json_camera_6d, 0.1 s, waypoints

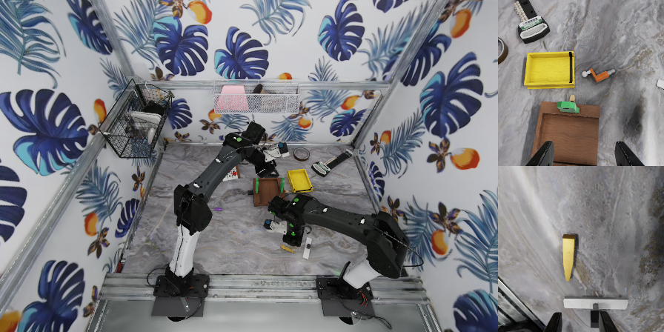R 175 295 828, 10 68 72, 36 -70 61, 30. L 104 14 839, 68 40 61, 11 77 -63, 49. Camera 907, 0 -63 -78
{"right": {"position": [0.175, 0.295, 0.828], "rotation": [-0.927, -0.199, 0.317, 0.360, -0.704, 0.612], "gripper": 0.030}, "left": {"position": [0.104, 0.014, 0.839], "rotation": [0.721, -0.500, -0.479, 0.113, 0.767, -0.632], "gripper": 0.049}}

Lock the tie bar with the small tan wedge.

{"right": {"position": [0.153, 0.295, 0.828], "rotation": [-0.870, -0.133, 0.474, 0.418, -0.708, 0.569], "gripper": 0.032}, "left": {"position": [0.096, 0.013, 0.860], "rotation": [0.791, -0.520, -0.323, 0.241, 0.750, -0.616], "gripper": 0.050}}
